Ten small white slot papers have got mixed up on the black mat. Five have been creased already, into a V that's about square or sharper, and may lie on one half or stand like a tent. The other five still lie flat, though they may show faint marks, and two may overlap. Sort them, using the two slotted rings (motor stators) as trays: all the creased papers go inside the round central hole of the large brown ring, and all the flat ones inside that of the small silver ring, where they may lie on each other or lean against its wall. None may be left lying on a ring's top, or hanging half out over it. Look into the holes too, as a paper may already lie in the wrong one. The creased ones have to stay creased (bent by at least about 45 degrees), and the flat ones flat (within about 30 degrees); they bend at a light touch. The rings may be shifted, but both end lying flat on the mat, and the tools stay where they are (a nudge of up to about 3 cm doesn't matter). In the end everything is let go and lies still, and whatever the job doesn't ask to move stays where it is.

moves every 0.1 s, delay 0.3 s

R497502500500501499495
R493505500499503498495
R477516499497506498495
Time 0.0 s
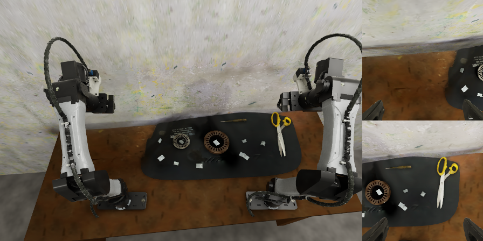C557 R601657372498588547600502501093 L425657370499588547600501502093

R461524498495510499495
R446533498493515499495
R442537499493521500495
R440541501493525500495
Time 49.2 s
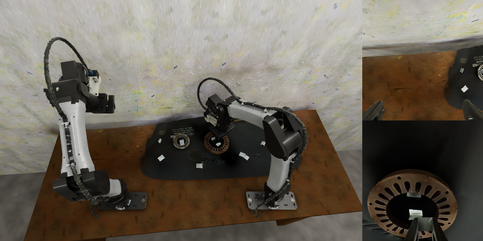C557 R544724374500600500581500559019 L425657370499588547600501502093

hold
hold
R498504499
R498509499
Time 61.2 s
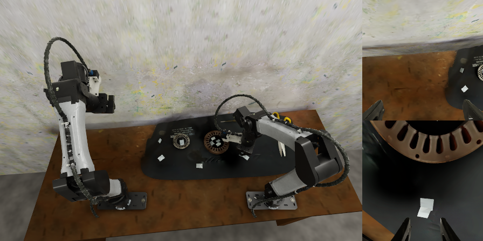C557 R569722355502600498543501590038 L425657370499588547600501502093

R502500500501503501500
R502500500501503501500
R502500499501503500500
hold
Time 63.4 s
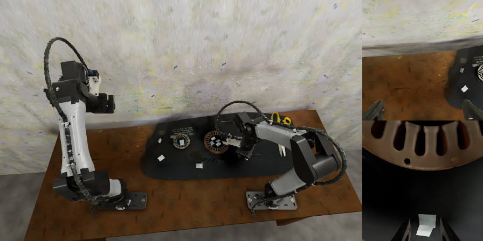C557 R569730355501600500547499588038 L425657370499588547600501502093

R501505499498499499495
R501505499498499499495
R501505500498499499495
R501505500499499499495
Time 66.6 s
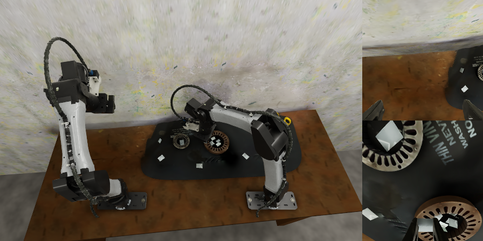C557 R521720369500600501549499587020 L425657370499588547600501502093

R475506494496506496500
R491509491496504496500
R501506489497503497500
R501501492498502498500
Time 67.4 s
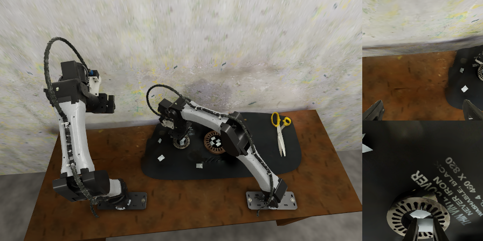C557 R497726374501600500556499583020 L425657370499588547600501502093

R498496493
R498496494
R499496496
R499496498
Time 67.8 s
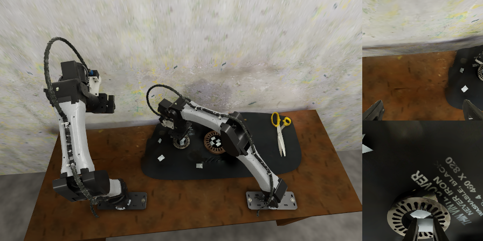C557 R497726374501600500557499582020 L425657370499588547600501502093

R499497500
R499498501
R499498501
hold
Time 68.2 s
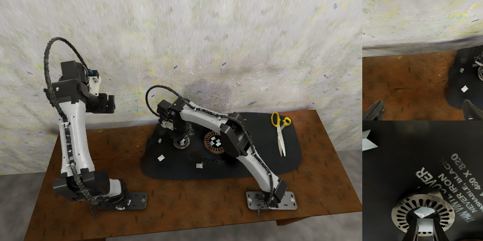C557 R497725372502600499557499582020 L425657370499588547600501502093

hold
hold
R501505498
R501509496
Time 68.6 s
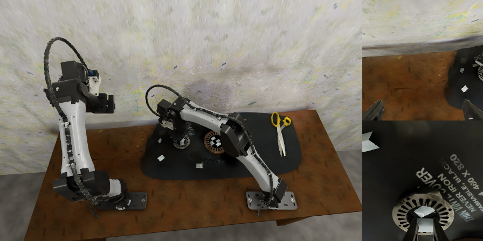C557 R497725372502600500557499582020 L425657370499588547600501502093

R502513496
R500512497
R497506500
R496501502502500503500
R496499502502500503500
R497498502
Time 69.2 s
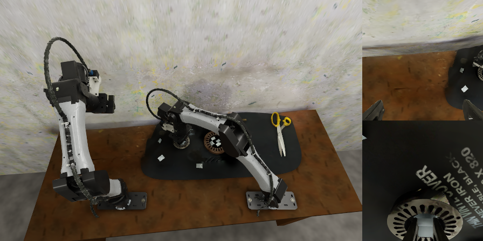C557 R498729371504600498557499582020 L425657370499588547600501502093

R498497501501500502514
R499496501501500502506
R498491502
R496486503502500503500
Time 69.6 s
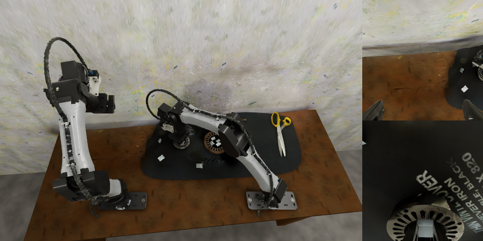C557 R498730371503600498557500582022 L425657370499588547600501502093

R496475503
R497465503
R506467500
R517474496
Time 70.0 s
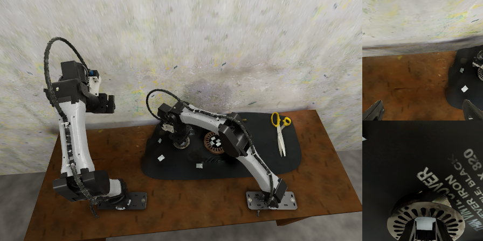C557 R498729371503600498557500582027 L425657370499588547600501502093

R541482489500502499512
R558484486500503501512
R571483488502504503507
R572483494505504507500
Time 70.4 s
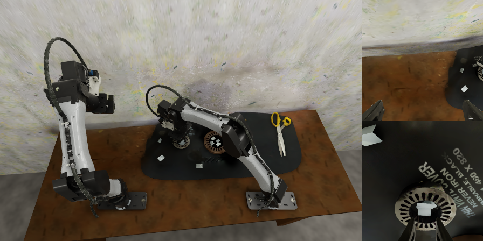C557 R499724370503600498557500582029 L425657370499588547600501502093

R571486495506503508500
R571490492506501507500
R571493491505501506500
R573495490505500505500
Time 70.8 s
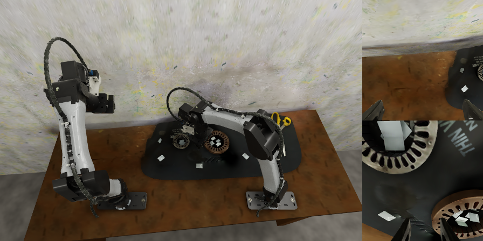C557 R525721362507600495562500578038 L425657370499588547600501502093

R574496489505500504500
R575497487504499504500
R565500489504498503500
R555504490503496502500
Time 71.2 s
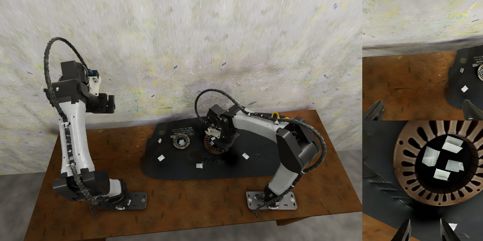C557 R551720356504600496567501574038 L425657370499588547600501502093

R533510494503494502500
R517513497502494501500
R506511500503494501500
R501507502503496501500
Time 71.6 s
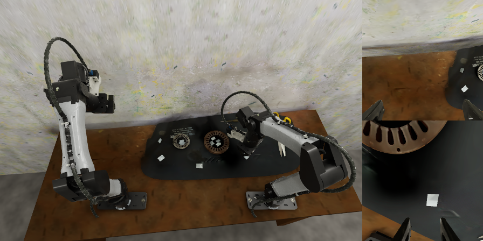C557 R572720352502600497571501571038 L425657370499588547600501502093

R501504502503497501500
R501503501502497501500
R501503500
R502503499
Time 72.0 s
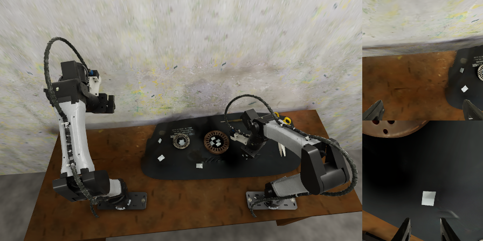C557 R575722351501600498569501573038 L425657370499588547600501502093

R502503499
R502501499
hold
hold
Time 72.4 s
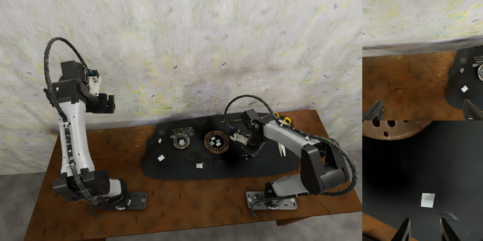C557 R574723351501600499567500574038 L425657370499588547600501502093

hold
hold
hold
hold
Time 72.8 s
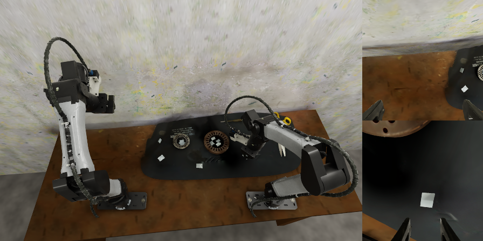C557 R575723351501600499566500575038 L425657370499588547600501502093

R500506500500505500500
R500511501500509500500
R500517502500511500500
R500521504500512500500
R500522504500509500500
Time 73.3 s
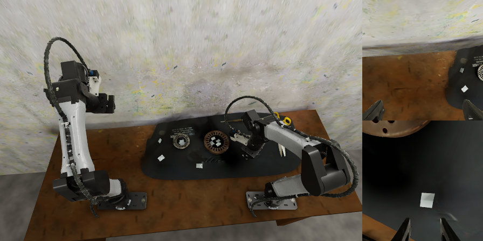C557 R575723351501600500567500574038 L425657370499588547600501502093

R499520504500506500500
R498513505501504500500
R498509505501503500500
R499506504500503500495
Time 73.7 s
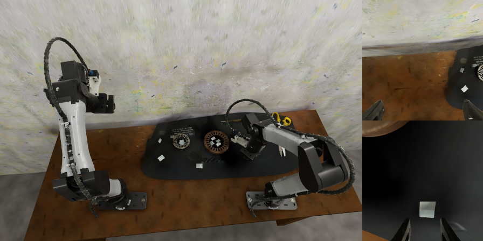C557 R575729351501600499573500569038 L425657370499588547600501502093

R499505502499503500495
R499505502499503500495
R500505502499502499495
R500505502499502499495
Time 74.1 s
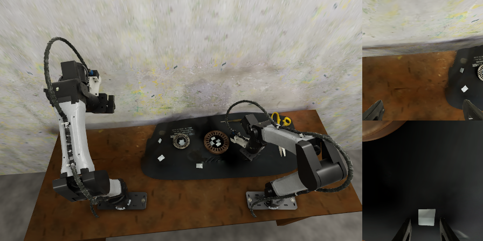C557 R575731352500600500573500568035 L425657370499588547600501502093

R500505501499502499495
R500505501499502499495
R500505500499502499495
R500505500499501499495
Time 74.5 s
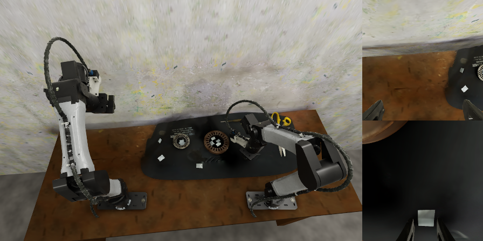C557 R575731352500600500574500567029 L425657370499588547600501502093

R501505500499501499495
R501505499499501499495
R501505499499501499495
R501505498499500499495
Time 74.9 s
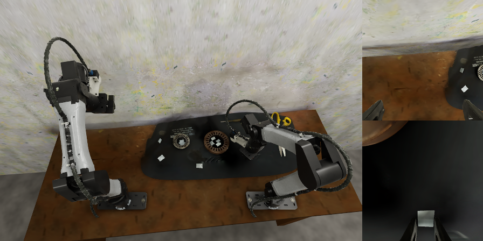C557 R575731352500600500574500567023 L425657370499588547600501502093

R501505498498500499495
R501505498498500499495
R501505498498500499495
R501505498499500499495
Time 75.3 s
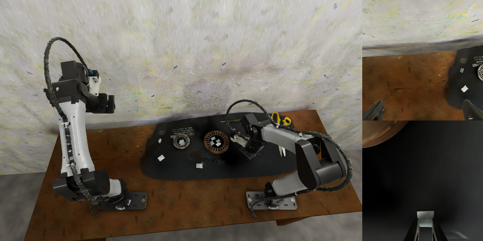C557 R575731352500600500575500566018 L425657370499588547600501502093

R501505498499500499509
R501497498
R501488498
R497473499499501499500
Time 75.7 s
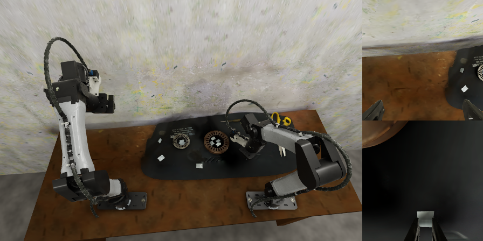C557 R575731352500600500575500566018 L425657370499588547600501502093

R492458501499502499500
R472457507500508500500
R455464507500513500500
R437479506498519499500
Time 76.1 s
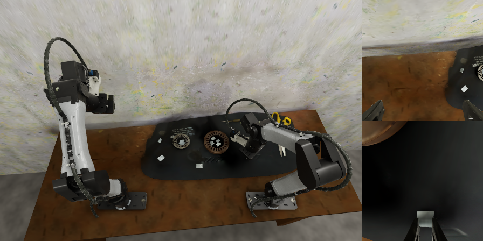C557 R575728353500600499575500566018 L425657370499588547600501502093

R428491508497525498500
R422495512498529498500
R419494515499532499500
R419492517500533500500
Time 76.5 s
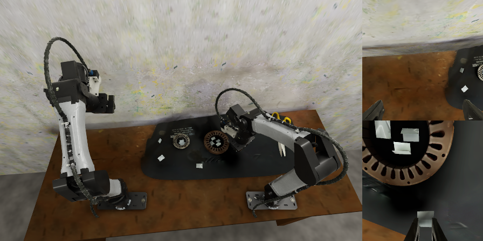C557 R558719357500600501580500560018 L425657370499588547600501502093

R419492516500533500500
R421492514499533499500
R423493511498532499500
R436498507498528498500
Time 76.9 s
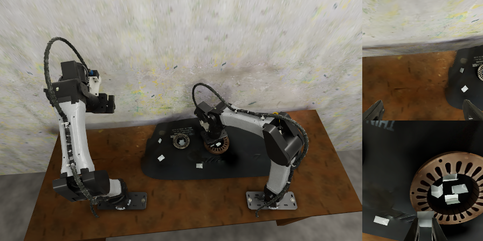C557 R530720365500600500592500538018 L425657370499588547600501502093

R451503503497524497500
R476508497496517496500
R491511495496512496500
R503508492497507496500
